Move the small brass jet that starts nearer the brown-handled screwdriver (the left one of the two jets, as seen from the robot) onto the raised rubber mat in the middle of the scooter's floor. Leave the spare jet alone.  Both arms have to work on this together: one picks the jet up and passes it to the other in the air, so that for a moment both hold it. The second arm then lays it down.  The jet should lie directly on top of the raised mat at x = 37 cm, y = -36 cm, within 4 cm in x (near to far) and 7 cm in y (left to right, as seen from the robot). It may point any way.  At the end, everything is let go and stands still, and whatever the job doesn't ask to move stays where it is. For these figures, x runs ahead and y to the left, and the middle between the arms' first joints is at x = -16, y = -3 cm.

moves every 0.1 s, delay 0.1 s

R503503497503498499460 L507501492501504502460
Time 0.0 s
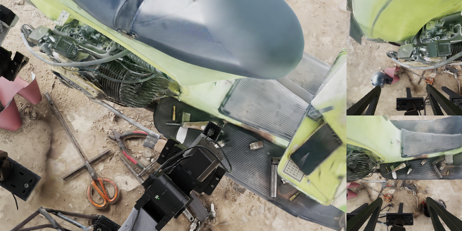C579 R511775279524587543585502448092 L400776342525588540585500448092

R506506495505496499460 L514501484502509503460
R511511490512490497460 L528503471503517506460
R514510488520485494477 L535501460506522508464
R513509490525480491487 L544501452509527510473
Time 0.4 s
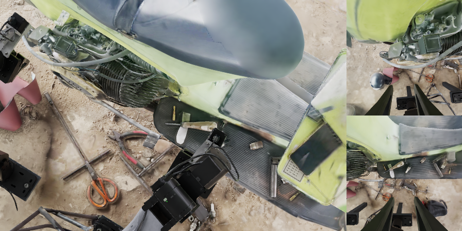C579 R515781275522587544585505448037 L407778336527589536578502437035

R512507497528475488500 L547502450510528511491
R511507503530472487500 L550506455510529512500
R510508504530471486500 L551509460510528513500
R507508505531471486500 L555514467511529514500
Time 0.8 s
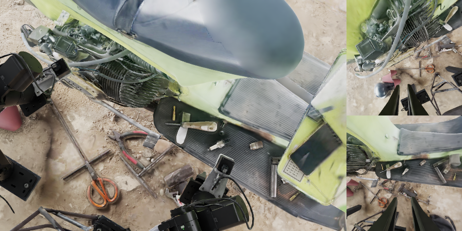C579 R520790268517576563591512461030 L425780318531590531546514412017

R505508506531472485500 L560517471512530515500
R503509506529475487500 L563515475513533514500
R500507506526478488500 L564510478514536513500
R498499506522483490500 L564508483514538512500
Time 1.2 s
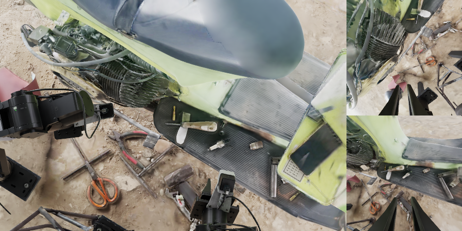C579 R524798266507559581598511483030 L445788305525593526508525404017

R496495506518487492500 L562510485514540513500
R494492506514491495500 L558514489514542514500
R492492505511494498500 L554516490513543515500
R491492504509497501500 L549518494513544516500
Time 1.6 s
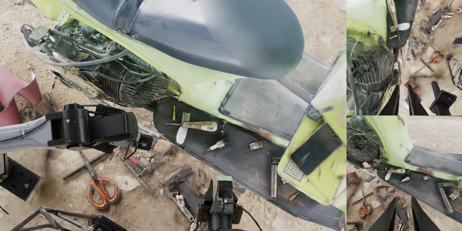C579 R525800266503549587600502496030 L465795299522594526467532411017

R491493503508498503500 L546518497514545517500
R492494503508499505500 L539520500514546518500
R492494503507499505500 L534522502514546520500
R493495503506499505500 L527523506515546521500
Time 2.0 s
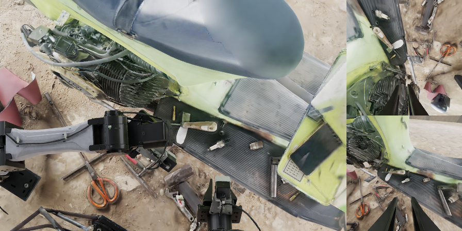C579 R525799267502546589600500498030 L482802299521594527430534437017

R494496502505500504500 L522524508515546523500
R496498501503500503500 L513525510515547524500
R498499501 L510525511516547525500
L506527515513537521500
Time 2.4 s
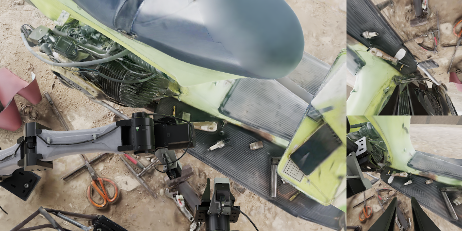C579 R523798267500542591600504498030 L493810302519593530406526477017

L507529519511528517500
L505526519507518512500
L504523519505511507500
L500517516504505505500
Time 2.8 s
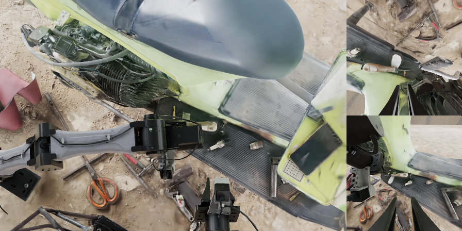C579 R523798267500542591600504498030 L496817304515593533401515505017

L497513512503503505500
L497505508503502504500
L496504506502501504500
L495504506502501504500
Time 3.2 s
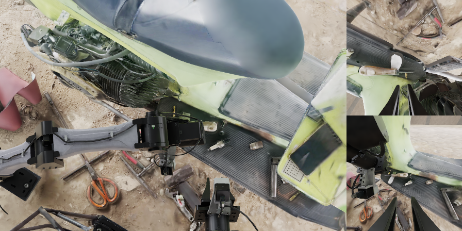C579 R523798267500542591600504498030 L497820306516593533401514508017

L495504506502501504500
L495504506502500504500
L495504505501500504500
L496504503501500503500
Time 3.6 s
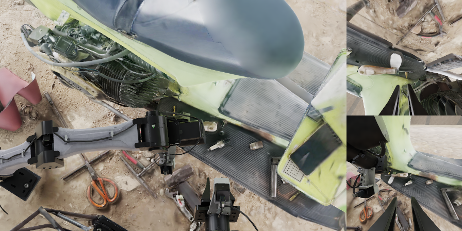C579 R523798267500542591600504498030 L497820307515593535401513509017

L496501501
L497498499
L497498499
L498498499
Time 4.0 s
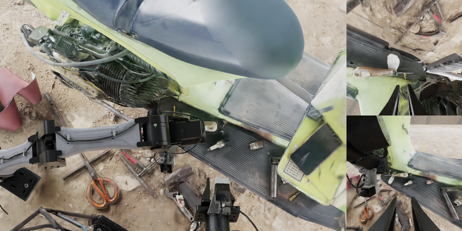C579 R523798267500542591600505498030 L496821308513593535401511509017

L499498499
L499497499
L500497499
L500497499
L500497499
L500498499
L500498499
L500498499
L500498499
L500498499
L500498499
L500498499
L501500502
L501501505499499500500
L502502505
L503503507
L503505509499499500500
